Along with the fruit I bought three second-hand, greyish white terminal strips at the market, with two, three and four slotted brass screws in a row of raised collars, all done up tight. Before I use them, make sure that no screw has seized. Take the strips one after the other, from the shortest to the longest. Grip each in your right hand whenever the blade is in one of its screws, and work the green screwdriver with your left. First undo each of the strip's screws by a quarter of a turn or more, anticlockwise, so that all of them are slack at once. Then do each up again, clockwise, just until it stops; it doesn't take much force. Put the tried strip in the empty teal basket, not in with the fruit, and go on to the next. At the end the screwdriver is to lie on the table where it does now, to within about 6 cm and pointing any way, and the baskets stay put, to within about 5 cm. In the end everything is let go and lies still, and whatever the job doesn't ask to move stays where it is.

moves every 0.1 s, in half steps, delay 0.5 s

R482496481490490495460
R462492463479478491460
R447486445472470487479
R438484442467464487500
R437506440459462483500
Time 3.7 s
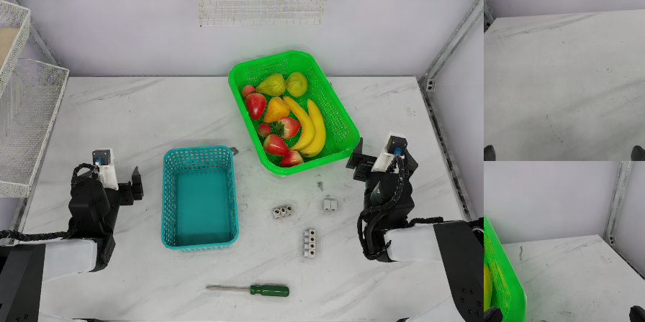C561 R580662349529510595596495471092 L421679340491541591599511505093

R437528436450462480500
R437538434447462479500
R437534434448462477500
R437522436453462477500
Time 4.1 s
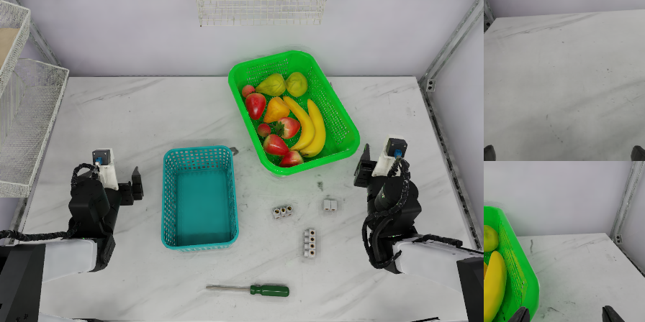C561 R576657344521515597598491480053 L421679340491541591599511505093

R437514436455462478500
R440514433457462478500
R442514432459462477500
R445514429461462476500
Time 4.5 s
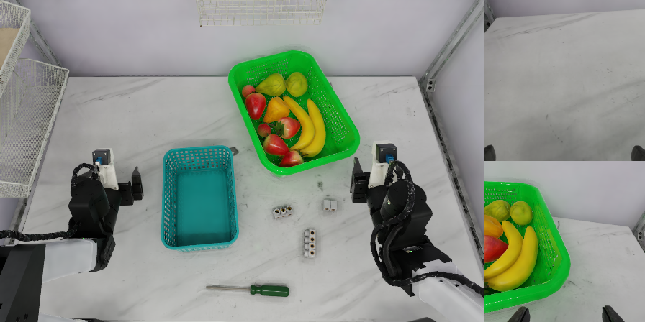C561 R566656334504530595598482501053 L421679340491541591599511505093

R445510429461462476500
R447508428463462475500
R449506427464462477500
R451510427465464475500
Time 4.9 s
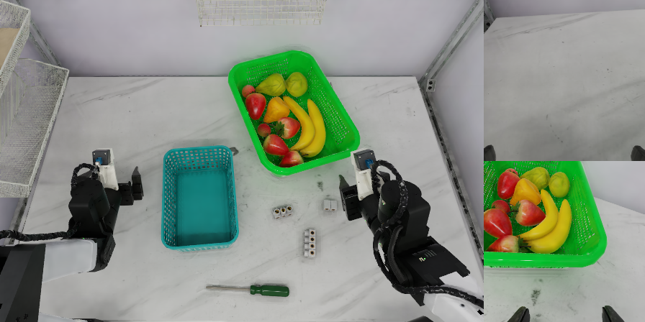C561 R556656325490548587594476524053 L421679340491541591599511505093

R451516427465464475500
R451520427464464473500
R455520427466464472500
R455520427467464474500
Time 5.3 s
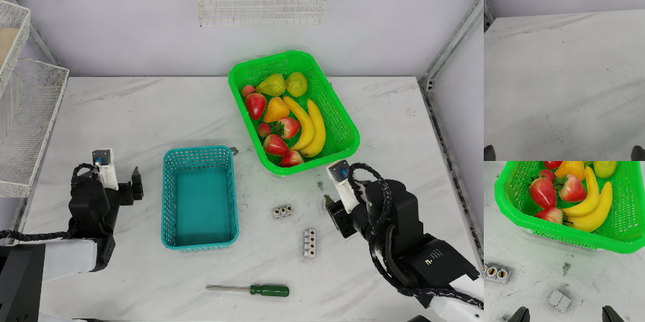C561 R545657314479566572583472549053 L421679340491541591599511505093

R455518427469464473500
R455518427469464473500
R458518428469466473500
R458520428470466471500
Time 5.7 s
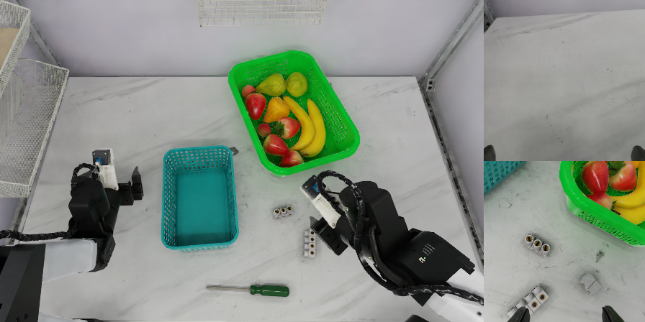C561 R536660304475579556568473569053 L421679340491541591599511505093

R459522426470466471500
R459524426470466471500
R461526425471466468500
R480516446478476476500
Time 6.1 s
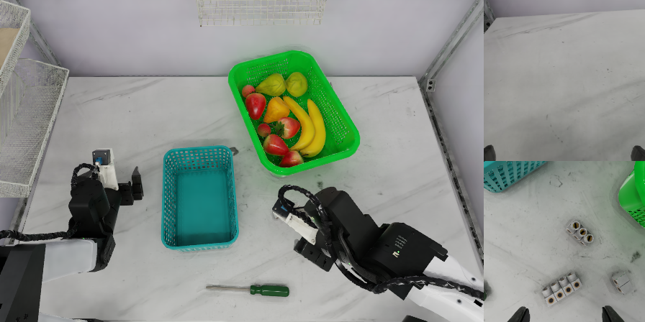C561 R527663294476589538550477584053 L421679340491541591599511505093

R485516448481478477500
R489512453481480479500
R484512453481478477500
R492510460485482482500
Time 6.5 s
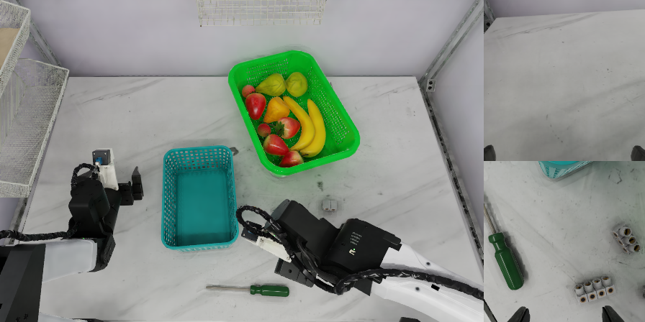C561 R517667284483596522531484594053 L421679340491541591599511505093

R498508467485486484500
R501504470485488484500
R497504469487486483500
R499506468488486485500
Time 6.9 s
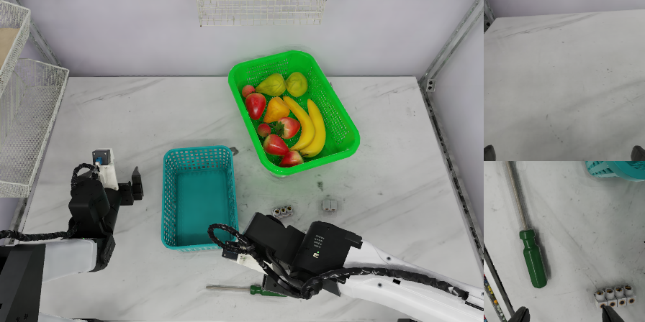C561 R513670278489598514521489597053 L421679340491541591599511505093

R504504471488488485500
R505502474488488485500
R503502475488488485500
R505504473488488485500
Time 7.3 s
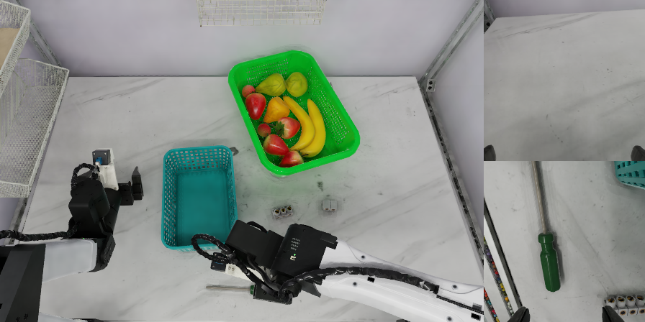C561 R509672274493599508514493599053 L421679340491541591599511505093

R510502475491490486500
R514500480491494488500
R516496485494496489500
R517496487495496491500
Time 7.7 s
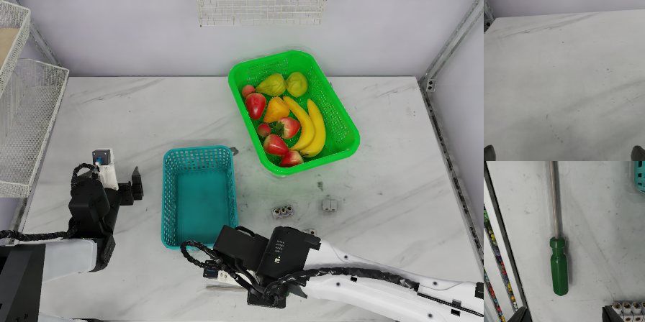C561 R507673272496600505510496599053 L421679340491541591599511505093

R515496488495496491500
R515498488495496491500
R513496489495496493500
R510500492495498493500
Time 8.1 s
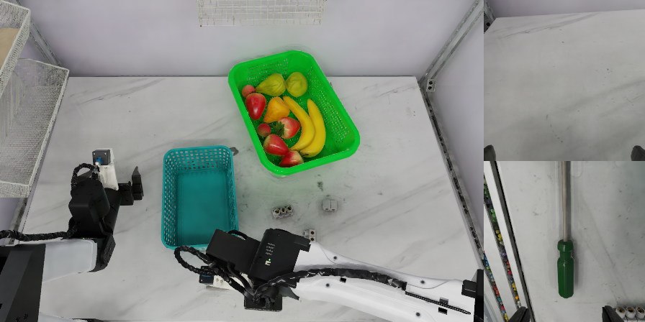C561 R506673270498600503507497600053 L421679340491541591599511505093

R507500495
R503500497
hold
hold
hold
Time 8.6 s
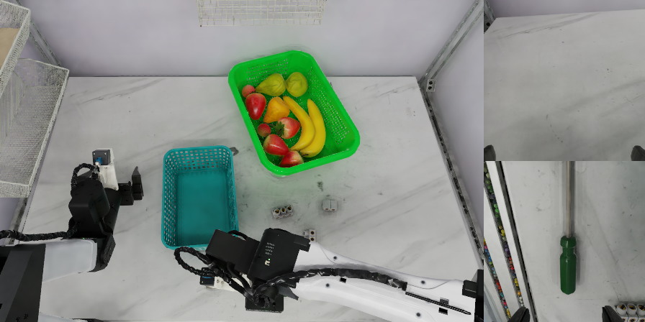C561 R507673270500600501506499600053 L421679340491541591599511505093

hold
R491528505
R485558510
R481580512
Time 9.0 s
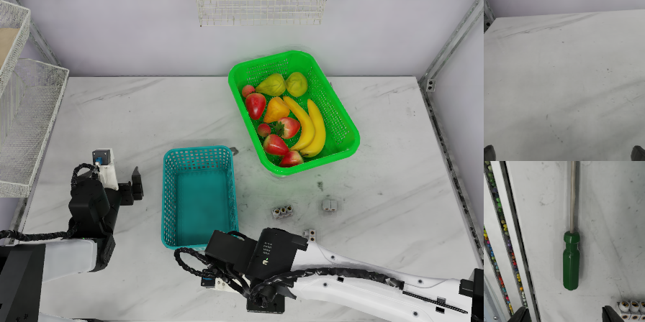C561 R508673269502600500505500600053 L421679340491541591599511505093

R485588510500502500500
R485576512
R485562512502502506500
R487552511502502506500
R492536507
R496532506
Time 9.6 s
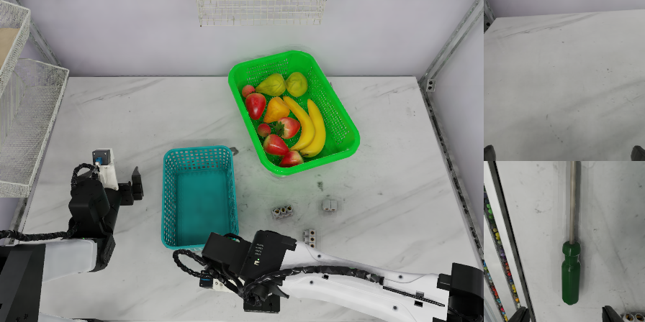C561 R507680269504600499505501600053 L421679340491541591599511505093

R499530503
R503534503
R507534502
R507532502
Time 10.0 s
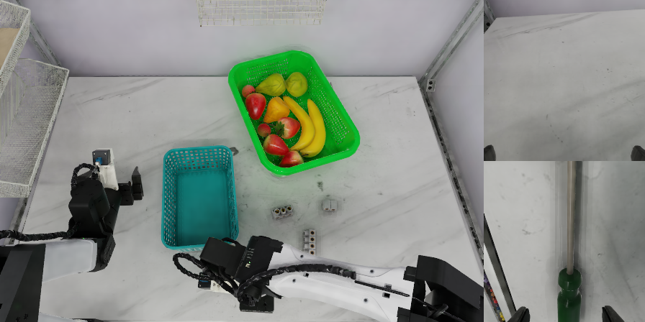C561 R505689270503600500506500600053 L421679340491541591599511505093

R505532502
R507530502
R507526502
R506518500
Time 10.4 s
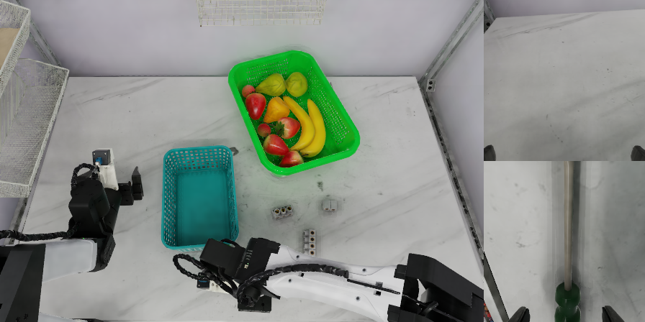C561 R504692271502600500506500600053 L421679340491541591599511505093

R506514500
R509514501
R509514501
R509514501
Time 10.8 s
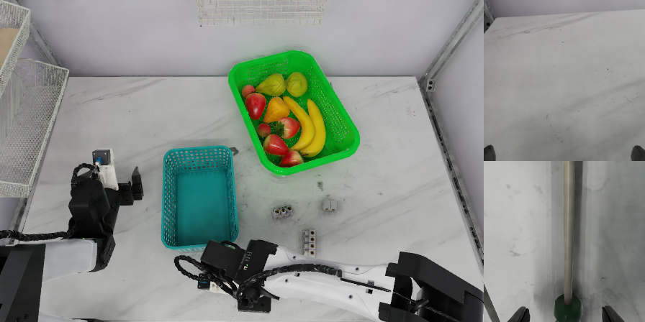C561 R504695271502600500506500600053 L421679340491541591599511505093

R508512499
R504508500
hold
hold
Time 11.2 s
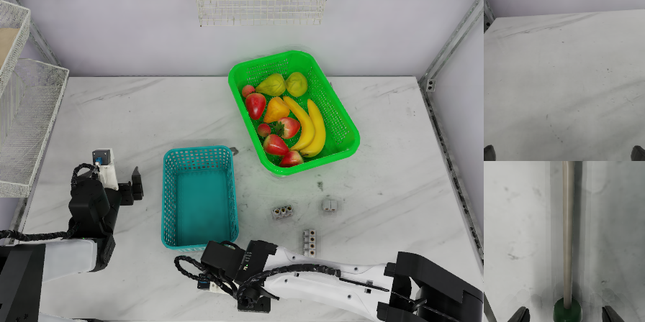C561 R504695271501600500506500600053 L421679340491541591599511505093

hold
hold
hold
R502500499500502500460 L500500500500500500460
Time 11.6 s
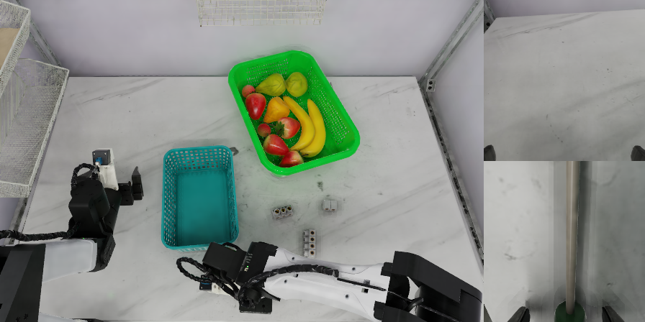C561 R505696270502600500506500600053 L421679340491541591599511505093

R502500499500502500460 L500500500500500500460
R500500500500502500468 L500500500500500500472
R500498500500502500481 L500500500500500500492
R500498500500502500481
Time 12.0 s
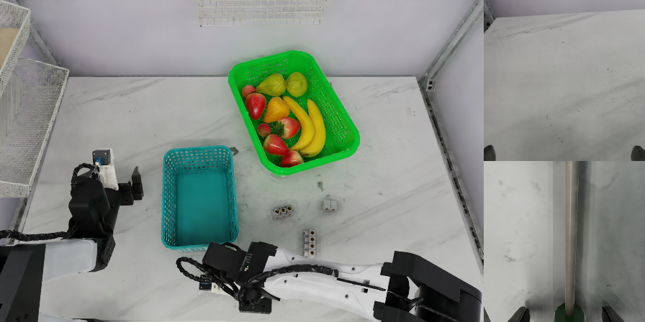C561 R504696270502600500506500600053 L421679340491541591599511505093

R500498500500502500481
hold
hold
R503468501503506501490
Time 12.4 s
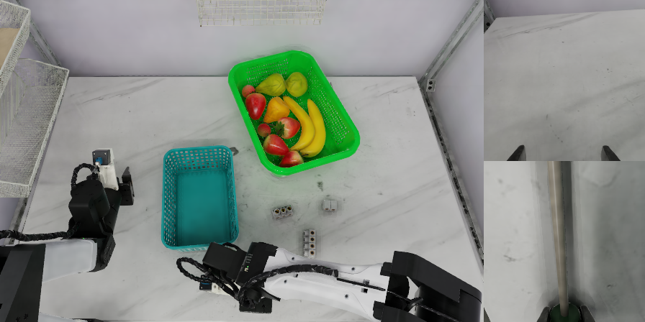C561 R505697270502600500506500600020 L421679340491541591599511505046

R503438503503512503490
R503414503505516507490
R498400507509528514490
R501402508513540518490
R508418510513548517490
R512430510513552517490
